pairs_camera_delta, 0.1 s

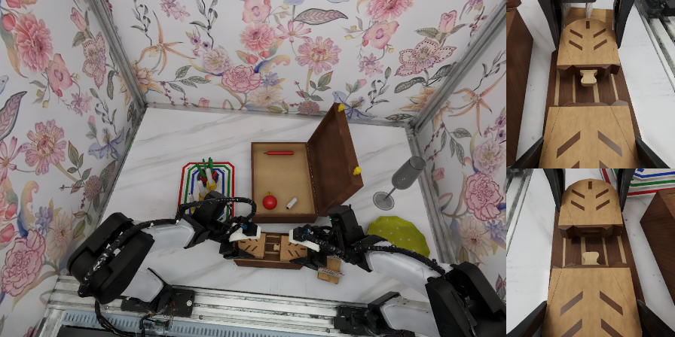R 126 241 855, -79 25 57, 13 -83 54, 72. L -3 228 863, 81 40 42, -13 83 -54, 72. Camera 899, 2 -54 -84

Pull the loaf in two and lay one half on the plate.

R: position x=+4 y=+0 z=-13 rotation rx=-2.9 ry=+1.2 rz=-0.5 grip=-2 | L: position x=+1 y=+2 z=+4 rotation rx=-0.1 ry=+0.2 rz=+0.0 grip=-2
